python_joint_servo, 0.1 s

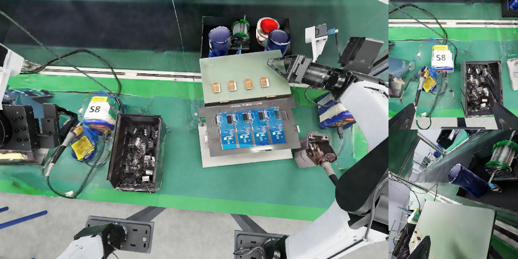R joints -15 127 93 -17 -70 5, 525 -203 145, 45 85 -27, 42 -46 -78, 58. L joints 14 77 98 -84 6 12, 273 278 313, 47 0 -88, 0 -100 0, 95. Camera 186 -17 626, 25 6 -97, 8 -100 -4
right.servo_j([-0.260, 2.225, 1.628, -0.295, -1.221, 0.079])
right.gripper.move(0.058)
left.servo_j([0.244, 1.341, 1.715, -1.472, 0.107, 0.208])
left.gripper.move(0.095)

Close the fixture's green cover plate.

right.servo_j([-0.275, 2.076, 1.596, -0.433, -1.224, -0.205])
